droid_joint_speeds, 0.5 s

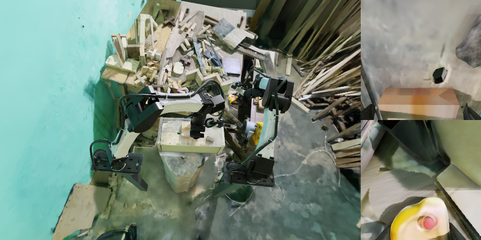R joints -9 155 106 -38 -36 -80, 490 -278 18, 16 59 -79, 95 -30 -4, 55. L joints -60 122 92 -61 1 29, 197 -43 167, -2 1 -100, -100 -2 2, 91. Camera -199 13 1020, 45 3 -89, 9 -100 2

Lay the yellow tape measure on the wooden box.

[0.00, -0.04, -0.03, 0.02, 0.00, 0.00, 0.47, 0.00, 0.00, 0.00, 0.00, 0.00, 0.00, 0.00]
